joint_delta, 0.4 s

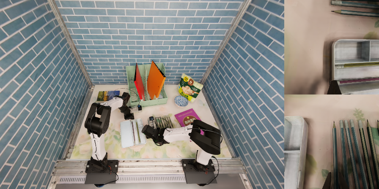R joints 64 102 47 -7 31 46, 240 -15 24, 63 13 -76, 17 -98 -2, 11. L joints -18 114 76 -49 25 58, 328 123 39, -9 -42 -90, -96 -20 19, 0. Camera -123 64 885, 64 -2 -77, -1 -100 1

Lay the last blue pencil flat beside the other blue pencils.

R501417499493501500499 L498501493502481499500
